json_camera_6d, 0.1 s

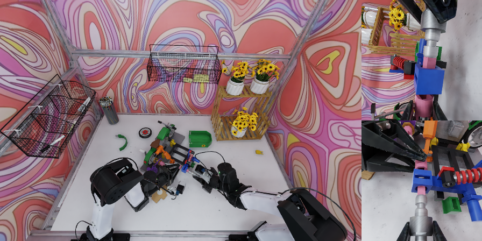R 78 271 786, -72 -3 69, 47 -75 46, 24. L -18 240 811, 72 -38 58, -3 82 57, 21. Camera 818, 2 -70 -72
{"right": {"position": [0.078, 0.271, 0.786], "rotation": [-0.504, -0.659, -0.558, 0.474, -0.752, 0.458], "gripper": 0.024}, "left": {"position": [-0.018, 0.240, 0.811], "rotation": [0.696, 0.422, -0.581, -0.026, 0.823, 0.568], "gripper": 0.021}}

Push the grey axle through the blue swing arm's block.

{"right": {"position": [0.076, 0.270, 0.787], "rotation": [-0.502, -0.657, -0.562, 0.475, -0.753, 0.456], "gripper": 0.000}, "left": {"position": [-0.018, 0.239, 0.811], "rotation": [0.696, 0.422, -0.581, -0.025, 0.823, 0.568], "gripper": 0.016}}
